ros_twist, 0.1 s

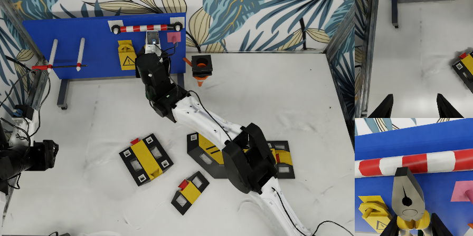R 577 98 216, 97 15 -18, 13 -98 -12, 41. L 252 357 218, 57 -1 -82, -1 -100 0, 58. Camera -10 -2 861, 48 2 -88, 1 -100 -2

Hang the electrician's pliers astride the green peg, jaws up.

right_twist: {linear: {x: 0.019, y: 0.005, z: 0.000}, angular: {x: 0.00, y: 0.00, z: 0.00}}
right_gripper: {position: 0.030}
left_twist: {linear: {x: 0.000, y: 0.000, z: 0.000}, angular: {x: 0.00, y: 0.00, z: 0.00}}
left_gripper: {position: 0.058}
